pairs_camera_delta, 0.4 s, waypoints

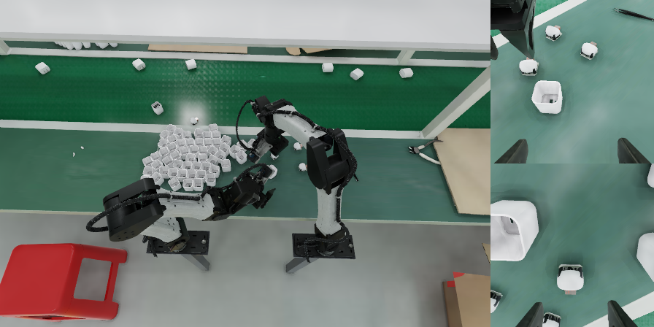R 102 -52 1014, 6 42 90, -68 -65 35, 50. L 70 71 926, 62 -29 73, 69 65 -33, 70. Camera 940, 1 -46 -89

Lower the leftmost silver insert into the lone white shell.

R: position x=+6 y=+22 z=+40 rotation rx=+0.4 ry=-0.1 rz=+0.6 grip=+1 | L: position x=+0 y=+0 z=+0 grip=-1
